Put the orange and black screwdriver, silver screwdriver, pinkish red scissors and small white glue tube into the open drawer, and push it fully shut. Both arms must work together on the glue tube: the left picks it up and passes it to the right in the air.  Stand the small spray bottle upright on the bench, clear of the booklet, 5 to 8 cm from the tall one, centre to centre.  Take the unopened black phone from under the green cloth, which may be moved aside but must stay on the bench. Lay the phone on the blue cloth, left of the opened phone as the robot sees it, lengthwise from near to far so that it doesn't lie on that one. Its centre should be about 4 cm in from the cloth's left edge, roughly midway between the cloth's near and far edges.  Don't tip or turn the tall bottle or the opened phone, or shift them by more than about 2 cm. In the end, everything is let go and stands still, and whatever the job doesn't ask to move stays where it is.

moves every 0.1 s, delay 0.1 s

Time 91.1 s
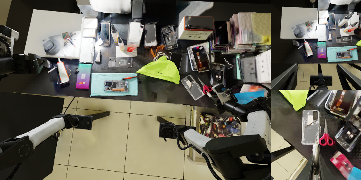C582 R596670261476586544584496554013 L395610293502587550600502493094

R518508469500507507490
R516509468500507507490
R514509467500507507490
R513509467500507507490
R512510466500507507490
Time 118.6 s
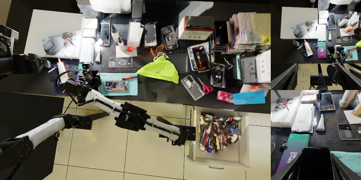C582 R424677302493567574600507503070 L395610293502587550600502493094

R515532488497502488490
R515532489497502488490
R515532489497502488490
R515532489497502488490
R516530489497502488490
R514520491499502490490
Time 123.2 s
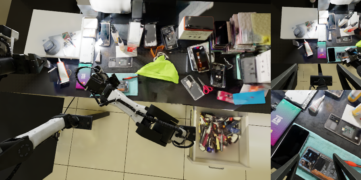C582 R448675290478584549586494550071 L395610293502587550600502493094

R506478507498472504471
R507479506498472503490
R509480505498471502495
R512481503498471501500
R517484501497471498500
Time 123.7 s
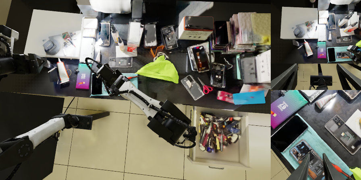C582 R455674292466588532566498575032 L395610293502587550600502493094

R519486499496471497500
R520486498497471496500
R518482500498471497500
R516480502499471497500
R516480503499471497500
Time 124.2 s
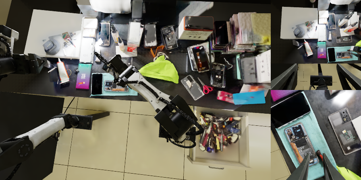C582 R466675291466593514539501592032 L395610293502587550600502493094

R518485502499471496500
R521491501498471494500
R522498500497471493500
R522503499497472492500
R521508498497473492500
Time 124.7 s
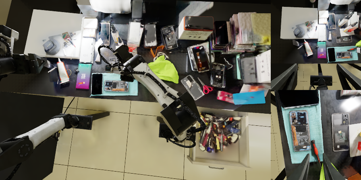C582 R474670293469595504506498600032 L395610293502587550600502493094

R519510497498474492500
R511507499498481495500
R507508500498488497500
R504509502499494498500
R503510504
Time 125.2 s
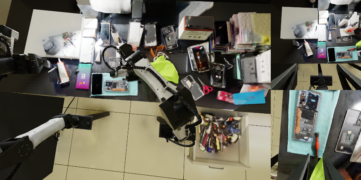C582 R480674291476597495480500598032 L395610293502587550600502493094

R504512503
R504515504
R504517504
R503517505
R502515506
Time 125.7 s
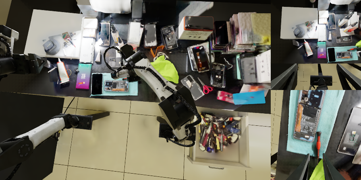C582 R482676290478597494478501598032 L395610293502587550600502493094

R501512506
R500509507
R500508507
R500508506
R500508506
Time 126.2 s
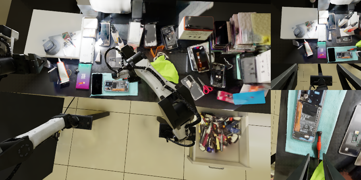C582 R482678290478597493478502597032 L395610293502587550600502493094

R500506505
R499503504
R499499503
R499498502
R499498502
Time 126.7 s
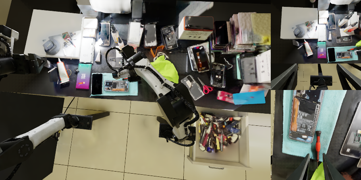C582 R483680291478597493478502598032 L395610293502587550600502493094

R499498502
R499498502
R499498502
R499498502
R499498502
R499498502
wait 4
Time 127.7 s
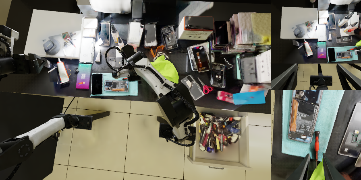C582 R482679292478597494479501598032 L395610293502587550600502493094

R500510500
R499520501500501500500
R500528501
R501534499
R503528496
R503518496
R503508496
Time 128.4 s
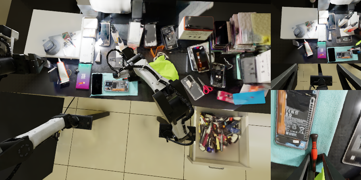C582 R481687293477597494479501598032 L395610293502587550600502493094

R504508495
R505508493498502499500
R505508493497502499500
R505507493498501498500
R505507493498500498500
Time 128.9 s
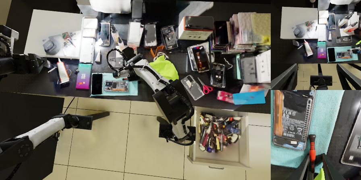C582 R481687294476597496480499598032 L395610293502587550600502493094

R505507493498500498500
R505507493498500498500
R505506493498500498469
R505506493498500498469
R504506496499500498489
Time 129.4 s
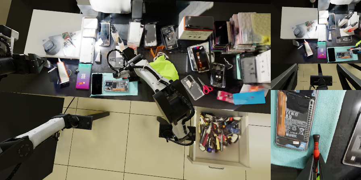C582 R481687293475597495480500598012 L395610293502587550600502493094

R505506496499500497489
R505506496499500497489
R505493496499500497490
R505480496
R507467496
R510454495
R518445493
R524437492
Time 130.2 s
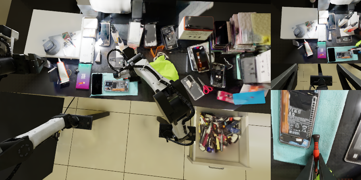C582 R483685292478597492481504598012 L395610293502587550600502493094

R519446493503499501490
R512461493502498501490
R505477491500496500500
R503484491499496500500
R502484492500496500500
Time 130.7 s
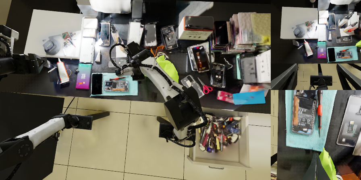C582 R488674292477597495484501599000 L395610293502587550600502493094

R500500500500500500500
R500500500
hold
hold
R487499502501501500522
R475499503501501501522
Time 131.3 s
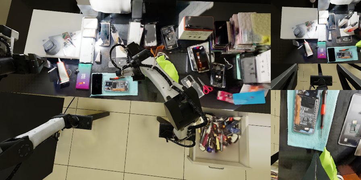C582 R488674291478597494483503599003 L395610293502587550600502493094

R465498506501502501515
R456499506501503501500
R467503503499503499500
R473507501498504498500
R478507501498505498500
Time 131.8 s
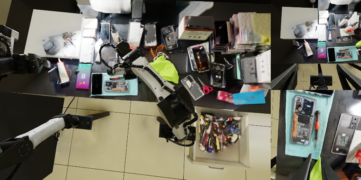C582 R476673294475597497483499599022 L395610293502587550600502493094

R477507501498505498500
R480507499498503498500
R485511499498503498500
R491514499498502498500
R493516499498502498500
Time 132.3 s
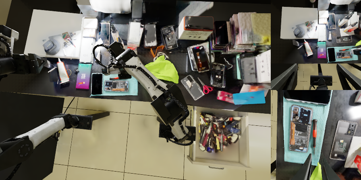C582 R470674294475597497486499599022 L395610293502587550600502493094

R492516500
R491517500
R490517501
R490518501
R491516501
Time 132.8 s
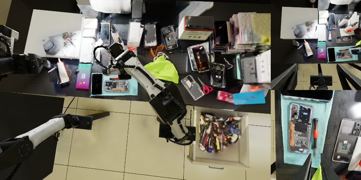C582 R470676294477597495486501599022 L395610293502587550600502493094

R491514501
R492512501
R492512501
R492512500
R492512500
